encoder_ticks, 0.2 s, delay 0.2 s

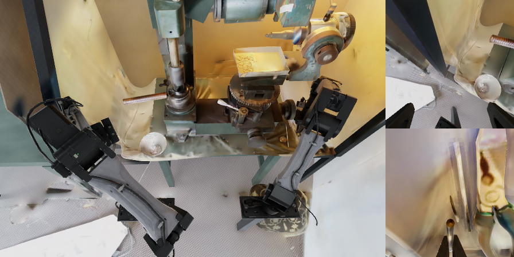R joints -31 134 105 -73 4 -22, 334 -439 -4, -22 7 -97, -15 -99 -3, 5. L joints 51 47 82 -83 16 17, 138 334 322, 61 33 -72, 47 -88 0, 92. Camera -155 38 823, 53 1 -85, -1 -100 -2
1698,3574,3243,1217,2093,1794,5,2633,2579,2982,1107,2232,2242,92

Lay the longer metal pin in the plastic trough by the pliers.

1701,3591,3225,1225,2123,1810,0,2633,2579,2982,1107,2232,2242,92
